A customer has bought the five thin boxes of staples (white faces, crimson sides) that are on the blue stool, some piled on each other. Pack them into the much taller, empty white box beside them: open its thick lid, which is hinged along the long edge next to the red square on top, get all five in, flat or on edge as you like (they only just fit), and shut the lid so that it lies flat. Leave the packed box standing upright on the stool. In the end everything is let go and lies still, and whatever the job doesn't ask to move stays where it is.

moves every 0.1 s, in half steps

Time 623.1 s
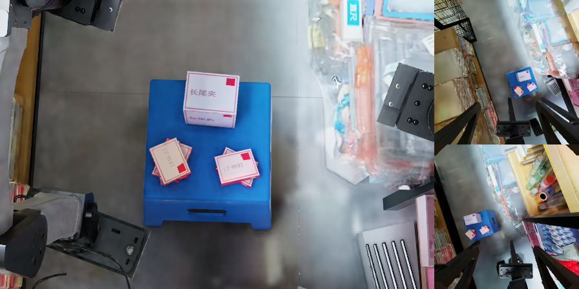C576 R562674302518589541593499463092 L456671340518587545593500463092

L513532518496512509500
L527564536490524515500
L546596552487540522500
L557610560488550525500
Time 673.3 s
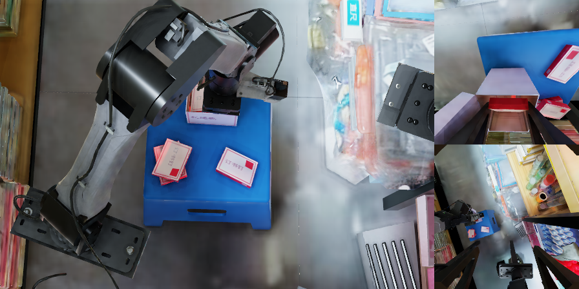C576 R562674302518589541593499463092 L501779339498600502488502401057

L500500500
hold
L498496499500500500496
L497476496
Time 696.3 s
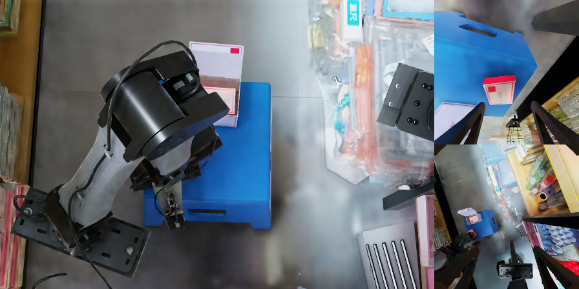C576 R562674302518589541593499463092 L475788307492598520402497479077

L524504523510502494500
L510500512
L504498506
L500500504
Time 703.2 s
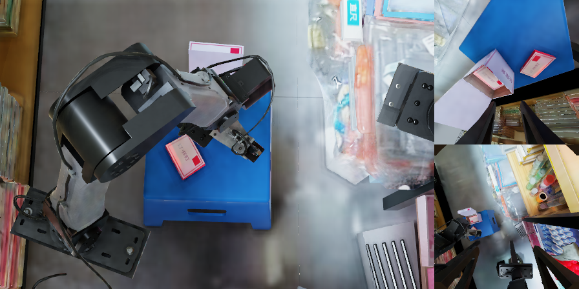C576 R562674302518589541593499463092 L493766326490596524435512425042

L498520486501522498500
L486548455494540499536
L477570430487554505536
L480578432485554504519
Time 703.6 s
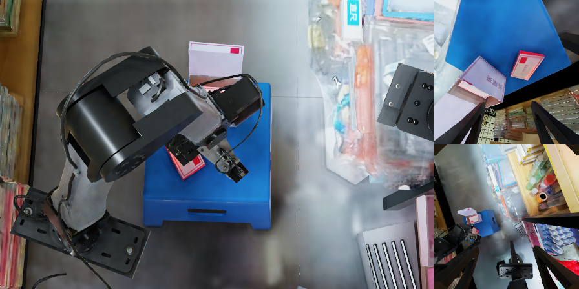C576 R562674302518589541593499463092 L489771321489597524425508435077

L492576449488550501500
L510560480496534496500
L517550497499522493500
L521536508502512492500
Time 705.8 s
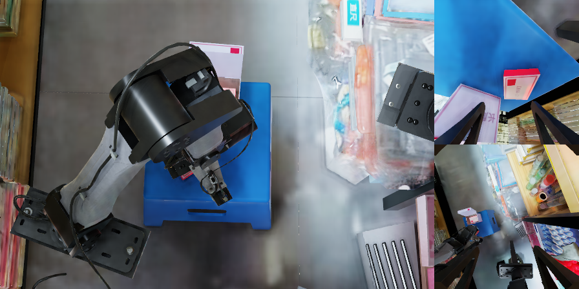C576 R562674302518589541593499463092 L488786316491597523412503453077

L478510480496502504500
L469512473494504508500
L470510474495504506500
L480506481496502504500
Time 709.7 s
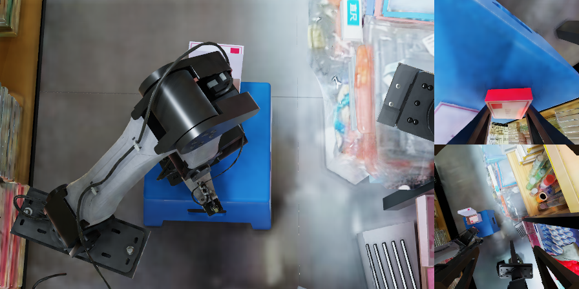C576 R562674302518589541593499463092 L485795312491597523411503455054

L502500501500500500487
L502500501500500500487
L500500500500500500487
L504478502501498498490
L506454505
L508420506502482496490
L507394504502468496490
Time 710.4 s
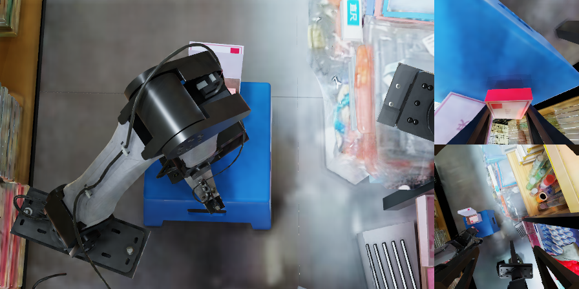C576 R562674302518589541593499463092 L486788313493597525412506453054

L511372505500450496490
L513360506497436496490
L521370511495426502490
L532382516491420504490
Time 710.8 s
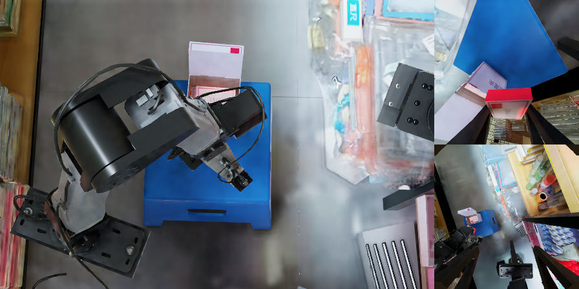C576 R562674302518589541593499463092 L493768318494597525428513432054

L535424520484414510490
L532456520475410514490
L518480545476410513490
L499492564479410512490
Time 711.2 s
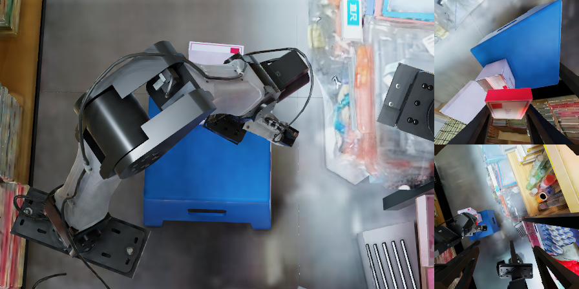C576 R562674302518589541593499463092 L504762326487598517454509412054

L478498572484420510490
L477502569487434507490
L477520538489456508490
L479530514492474507490
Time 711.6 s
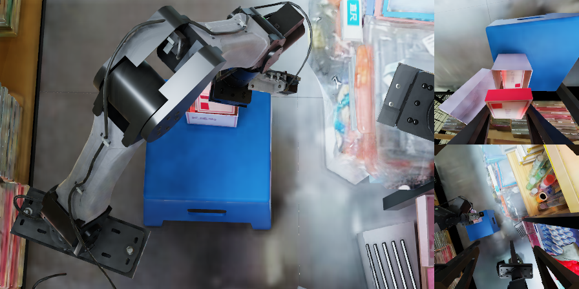C576 R562674302518589541593499463092 L501765340479598508487505401054

L482534496494488508490
L487530496497496505490
L494518499
L498510504
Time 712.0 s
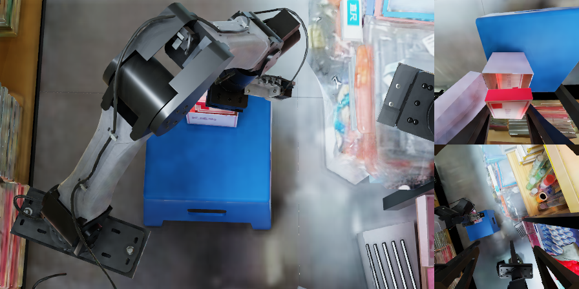C576 R562674302518589541593499463092 L499770339476597505488502401054

L500504504
L498502504
L498502504
L496502503
L496502503
L496502503
L496502503
L496502503
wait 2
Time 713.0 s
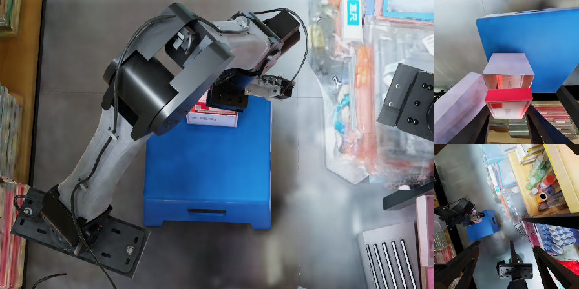C576 R562674302518589541593499463092 L499770339477597505488502401054

hold
hold
hold
L496506503
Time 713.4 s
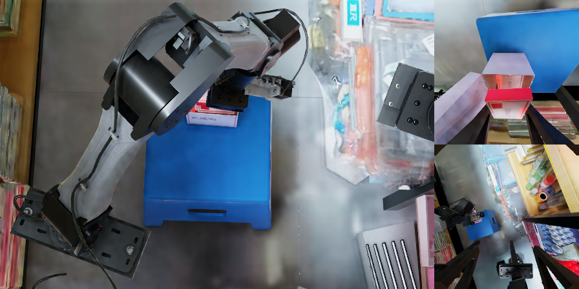C576 R562674302518589541593499463092 L499770339477597505489502401054

L495514502
L494522504499500502490
L493530501
L495530502
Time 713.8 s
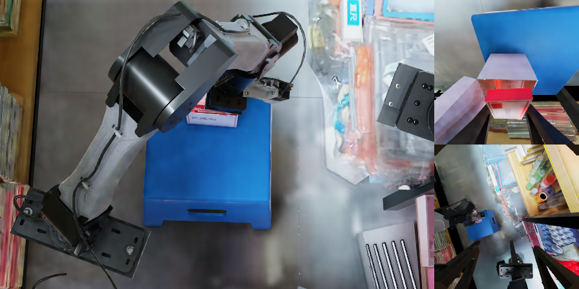C576 R562674302518589541593499463092 L499774339476597504489501401054

L498528504
L499522506
L500518504
L500512504500500500514
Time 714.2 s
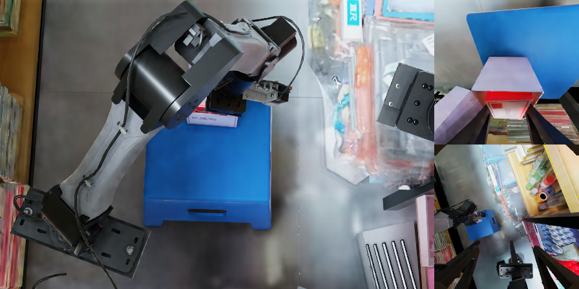C576 R562674302518589541593499463092 L499778339476597504489502401054

L498506504500500500505
hold
hold
L496476498
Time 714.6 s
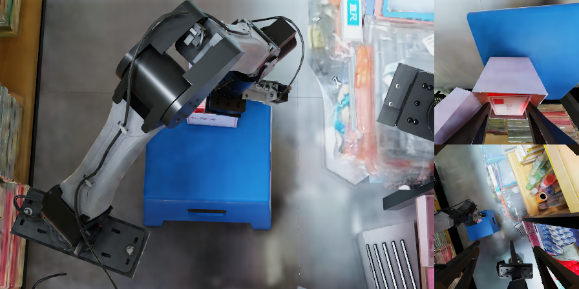C576 R562674302518589541593499463092 L499778339475597505490502401059

L496450496
L496424500498500499504
L496400504
L502372519496502491460
L506356528491504487460
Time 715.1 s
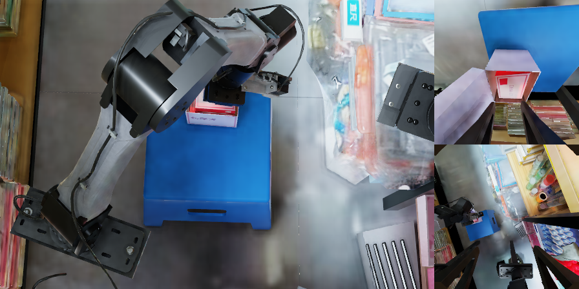C576 R562674302518589541593499463092 L498768341476597505491503400033

L513342546490506479460
L512334553488508479477
L509336554488510479489
L504342551487510480500
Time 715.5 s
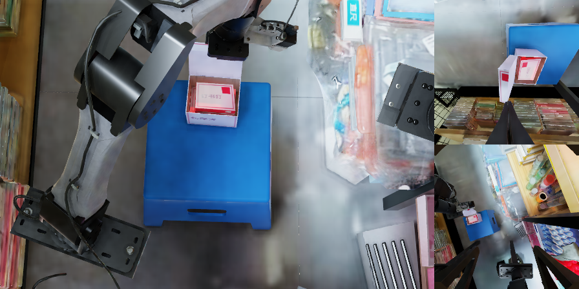C576 R562674302518589541593499463092 L500747355487599505493504400000

L501402534482512482500
L498462517478512485500
L497548492476512486500
L499610479478510485500
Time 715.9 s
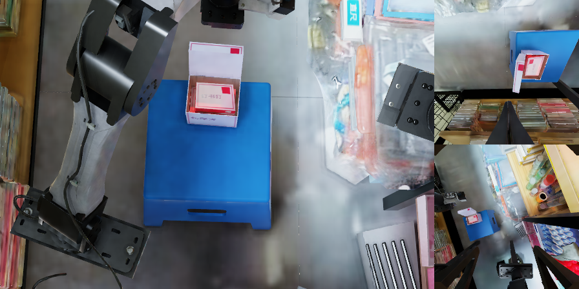C576 R562674302518589541593499463092 L499743362494600500492500400000

L506614483487508485500
L516594504499506484500
L529552528510504485500
L528528534513504487500
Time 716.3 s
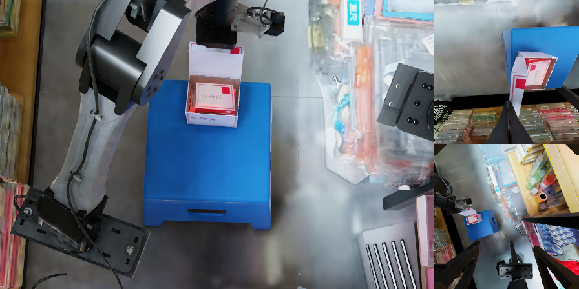C576 R562674302518589541593499463092 L498758360496600496491496400000

L522512524510504489500
L515506514504504491500
L511504505501504494500
L508504502
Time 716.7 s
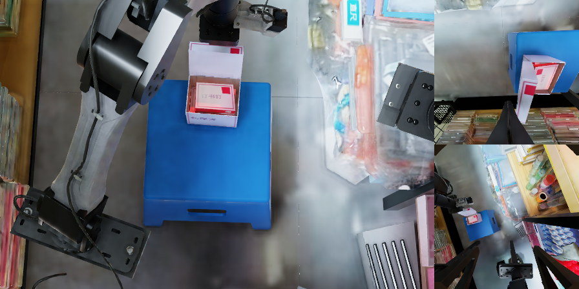C576 R562674302518589541593499463092 L499759362498600500491499400000

L506502501
L508502502
L508500502
L508500502
L508500502
L508500502
L508500502
L508500502
L506500501
L505508503502502496500
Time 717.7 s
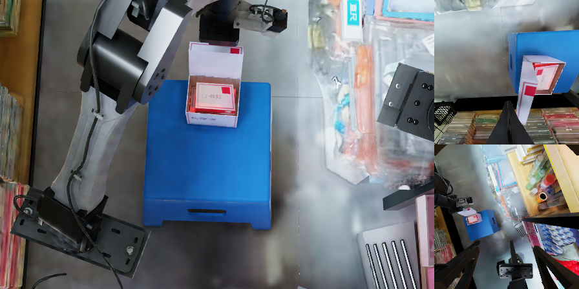C576 R562674302518589541593499463092 L499759363499600500490500400000

L504518502
L510524489499502497500
L517528475496504494500
L516502468501504494500
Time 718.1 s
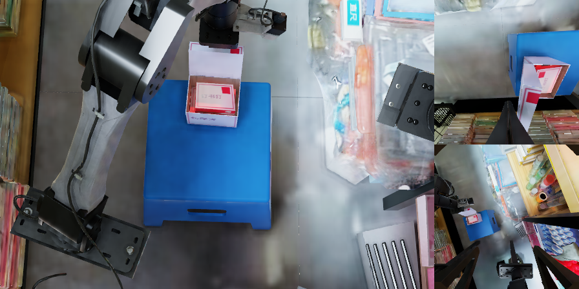C576 R562674302518589541593499463092 L499763362500600499490499400000

L515474470507504495500
L516460459510500494500
L520442456513498493500
L519446453513496491500
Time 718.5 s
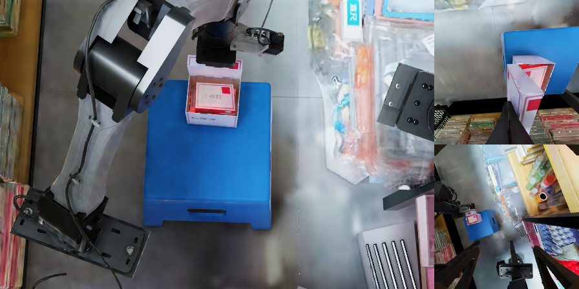C576 R562674302518589541593499463092 L499763353499600498488498401000

L517460453511496492500
L512480448510496494500
L512490448510496494500
L516498454510496494500
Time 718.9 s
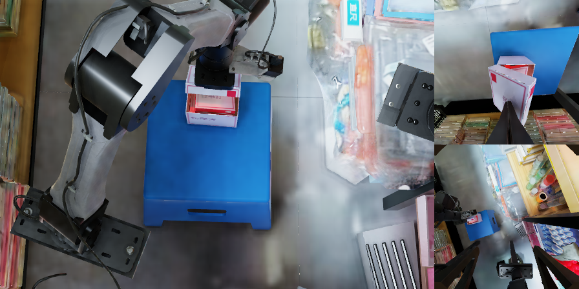C576 R562674302518589541593499463092 L498764342499600498488498401000

L518502464511496492500
L514518471508496493500
L510532471506496496500
L511530483506496496500
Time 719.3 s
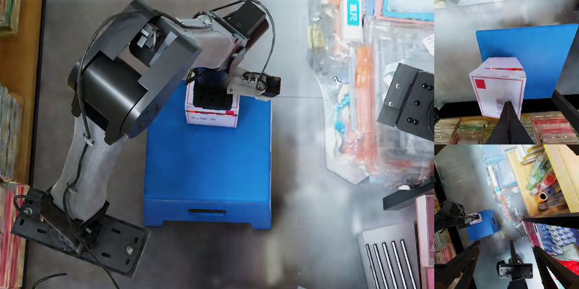C576 R562674302518589541593499463092 L497769336499600498489498401000

L512530488504496496500
L512530495
L509528496
L505526494
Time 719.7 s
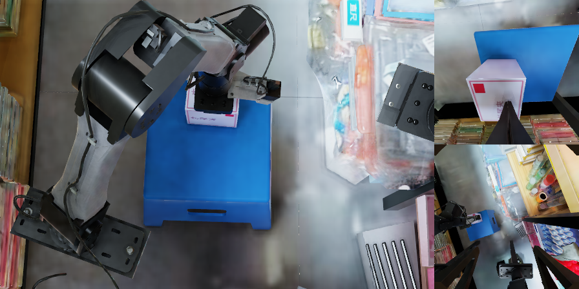C576 R562674302518589541593499463092 L497771336499600499489499401000

L505526494
L503512495
L497498496500498500500
L497498496
L500500496
L504500496
L504500497
L504500497
L504500496
L504500497
L504500497
L504500497
L504500497
L504500496
L504500497
L504500497
L513460500504502497500
L525422504507504495500
L509392487504504497540
L492366471501502498540
L478350458500502500540
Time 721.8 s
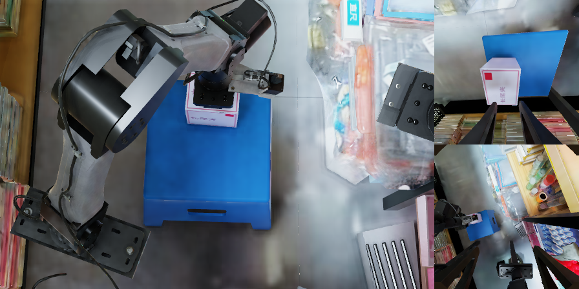C576 R562674302518589541593499463092 L498762336501600501489501401038

L464350442496502503540
L460362445496500504540
L461372452496498504527
L466420456492500507511
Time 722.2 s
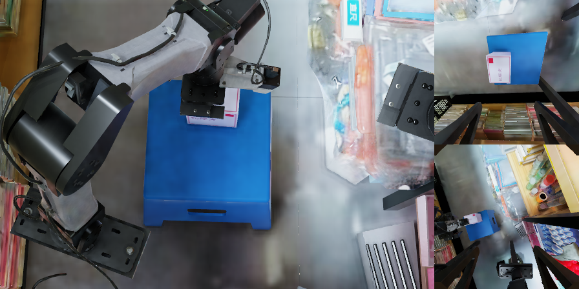C576 R562674302518589541593499463092 L494740331503600503489503401089

L469456463492500507500
L478478469493500505500
L486480475496500504500
L490492484
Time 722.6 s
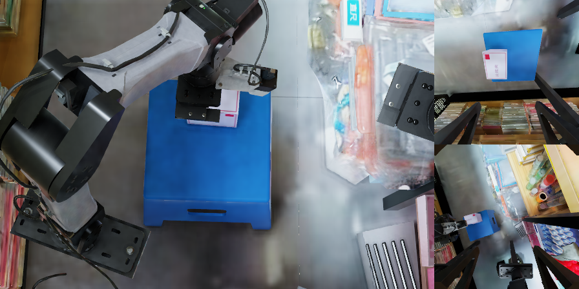C576 R562674302518589541593499463092 L492738329501600501489501401091

L492502489496500503500
L492500489
L494500490
L494500490
L494500490
L494500490
L494498490
L494498490
L494498490
L494498490
L494498490
L494498490
L496498491
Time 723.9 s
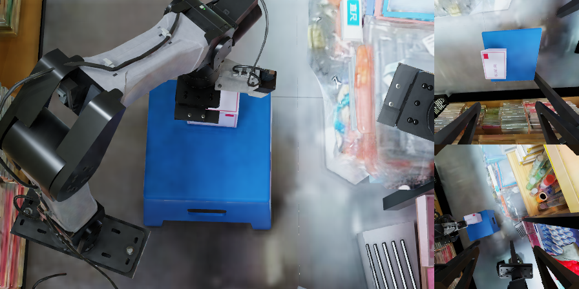C576 R562674302518589541593499463092 L492739329500600500489500401091

L496496494
L496496494
L498496495
L498496495
L498496495
L498496495
L498496495
L498496495
L498496495
L499496497
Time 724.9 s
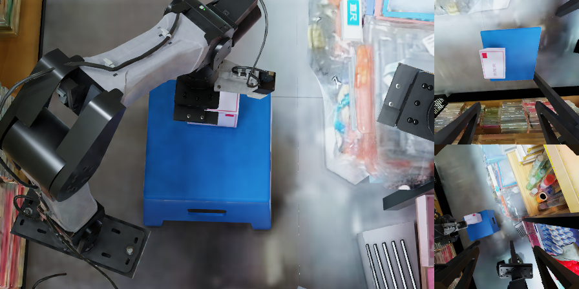C576 R562674302518589541593499463092 L492739328500600499489499401091

L499496497
L501496498
L501496498
L500496500
L500496500
L500496500
L501496498
L501496498
L500496500
L500494500
L502494501
L502494501
L502494501
L502494501
L502494501
L502494501
L502494501
L504494502
L502496501
